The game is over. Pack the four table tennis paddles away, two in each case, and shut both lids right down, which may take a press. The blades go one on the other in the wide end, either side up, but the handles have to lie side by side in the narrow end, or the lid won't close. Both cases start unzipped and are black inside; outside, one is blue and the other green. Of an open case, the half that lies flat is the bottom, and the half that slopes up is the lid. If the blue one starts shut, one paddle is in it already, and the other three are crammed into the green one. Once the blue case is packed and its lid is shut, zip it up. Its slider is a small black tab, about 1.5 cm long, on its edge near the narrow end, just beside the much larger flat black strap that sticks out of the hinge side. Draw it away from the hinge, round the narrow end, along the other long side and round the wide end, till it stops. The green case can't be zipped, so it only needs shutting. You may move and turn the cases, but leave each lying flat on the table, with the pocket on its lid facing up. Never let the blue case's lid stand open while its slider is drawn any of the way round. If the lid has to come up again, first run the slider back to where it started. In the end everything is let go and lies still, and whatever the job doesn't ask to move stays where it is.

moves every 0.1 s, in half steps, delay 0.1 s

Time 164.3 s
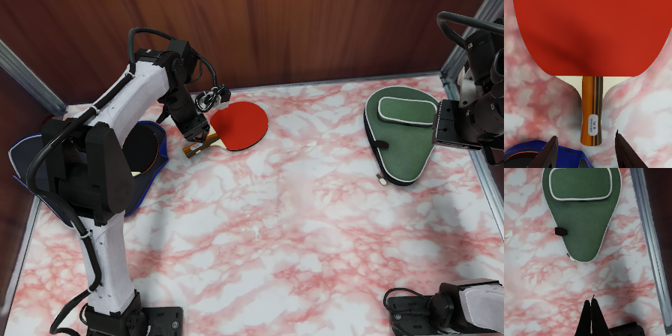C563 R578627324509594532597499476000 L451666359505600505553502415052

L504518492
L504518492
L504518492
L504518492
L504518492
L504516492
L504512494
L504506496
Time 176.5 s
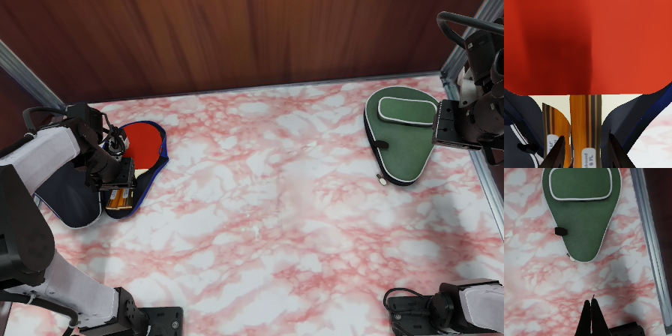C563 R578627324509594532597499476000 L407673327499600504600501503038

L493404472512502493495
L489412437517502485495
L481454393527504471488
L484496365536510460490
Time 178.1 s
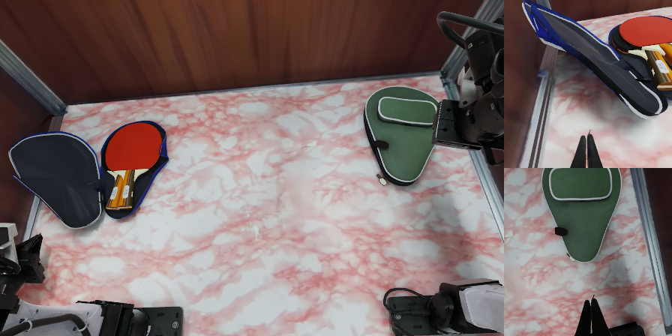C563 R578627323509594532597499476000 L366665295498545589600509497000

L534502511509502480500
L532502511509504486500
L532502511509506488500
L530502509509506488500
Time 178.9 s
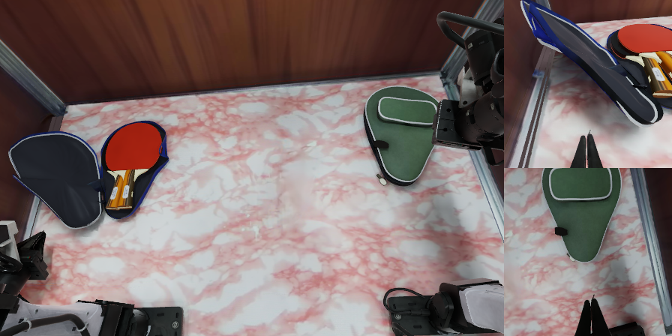C563 R578627323509594532597499476000 L366665295499545589600505499000

L528502509506506490500
L528502509506506490500
L528500509506506490500
L528500509506506492500
L526500509508506492500
L526500509508506492500
L528502509506506490500
L545522532507506482500
L562544555507508476500
L569536567503506470500
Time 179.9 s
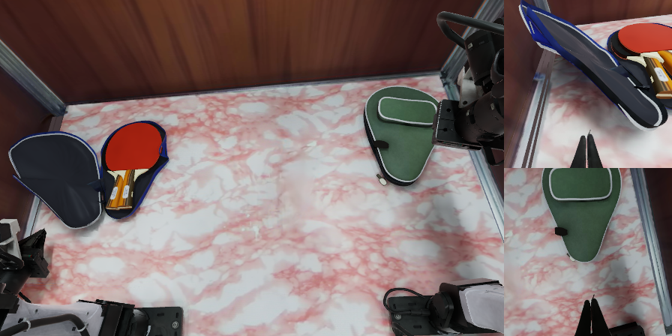C563 R578627323509594532597499476000 L367667300499543590599510496000

L563518563497502468500
L572484541487498473500
L591462522477496475500
L607450517471498485500
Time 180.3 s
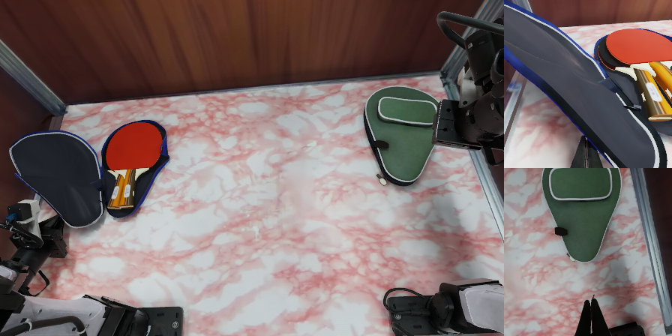C563 R578627323509594532597499476000 L377665308506547588600499494000

L607456521468498493500
L607486521466496495500
L601510516464494494500
L580532506466490493500
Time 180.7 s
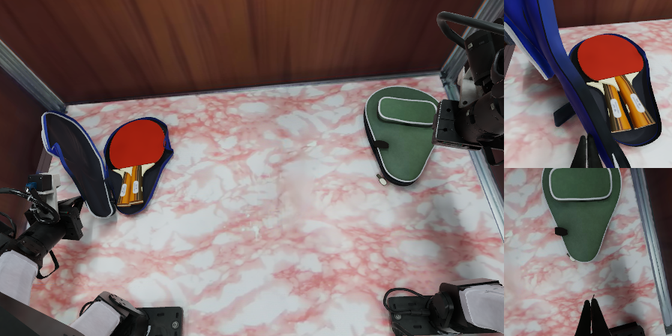C563 R578627323509594532597499476000 L395656315508559581599500489000

L558542497470488493500
L531540489478486493500
L517536485484490493500
L498514492492492498500
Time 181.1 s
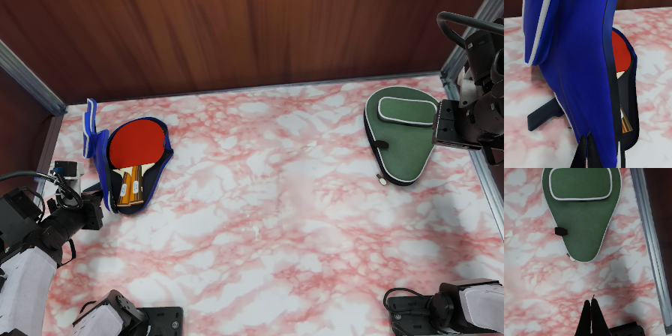C563 R578627323509594532597499476000 L400658316505566575600499494000

L490496500500494504500
L492496502
L496496502
L500496502
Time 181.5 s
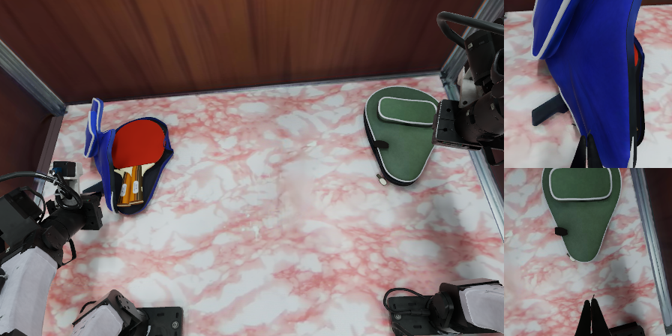C563 R578627323509594532597499476000 L399658316503567574600500497000

L502496502
L504496502
L502496502
L500496502
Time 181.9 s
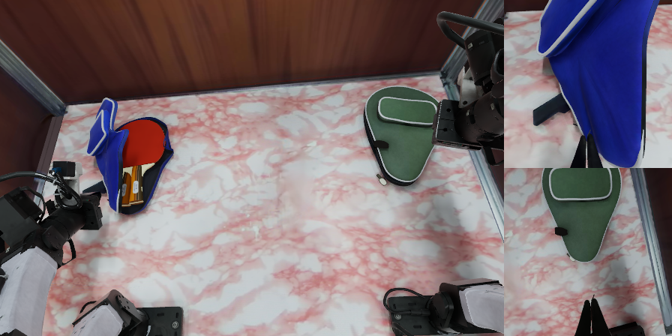C563 R578627323509594532597499476000 L399658316502567574600500497000

hold
hold
hold
hold
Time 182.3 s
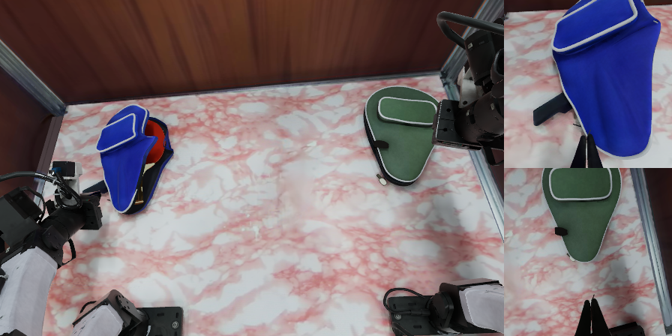C563 R578627323509594532597499476000 L399658316502567575600500497000

hold
hold
hold
hold
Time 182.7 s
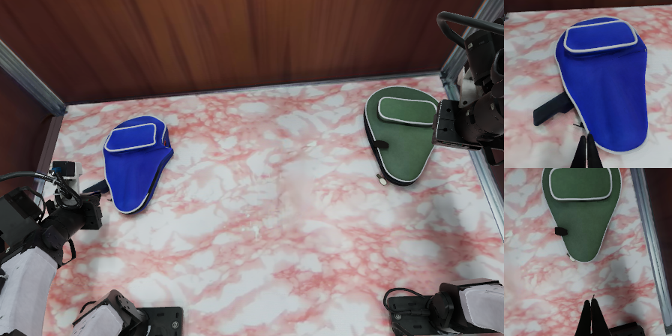C563 R578627323509594532597499476000 L399658316502567575600500497000

L511468482502506498500
L520440465502510496500
L508438492487526511519
L495452530473540525519
L484486585452562544540
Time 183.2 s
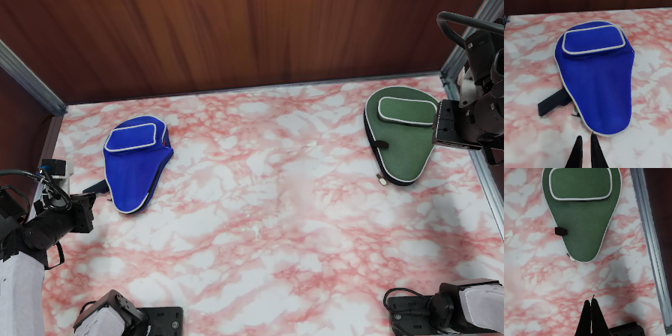C563 R578627323509594532597499476000 L400647314507571570599501489018

L483518615437578559532
L480524629435592567540
L479524623435598569532
L483518617441606565530
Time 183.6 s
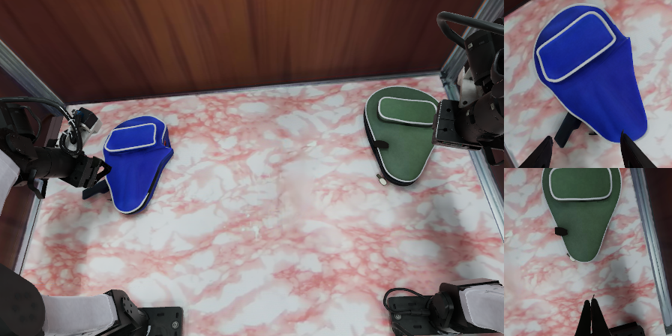C563 R578627323509594532597499476000 L400649336511594533582510444076

L491522612441612559516
L498526592442612549506
L502526584444612544500
L499542562460590534500
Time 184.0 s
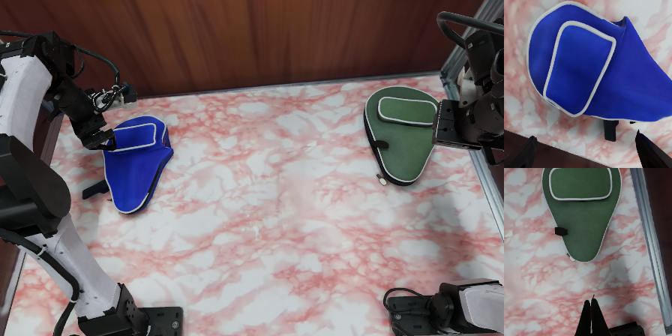C563 R578627323509594532597499476000 L402649354496600497537499407091

L496560550479572527500
L491568512479542517500
L490570492478520509500
L493556488482510505500
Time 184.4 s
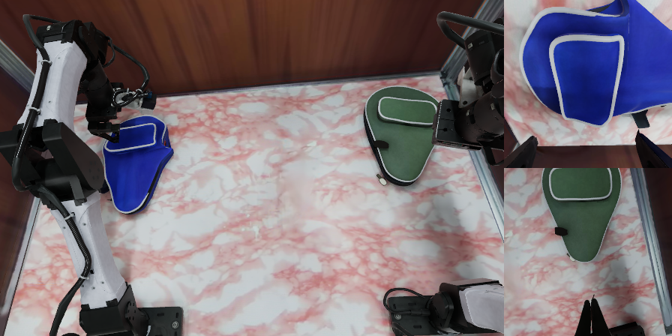C563 R578627323509594532597499476000 L402656361485599493512494401091

L499546486484506501500
L495526486488504501500
L488514489492504504500
L490514490492502504500
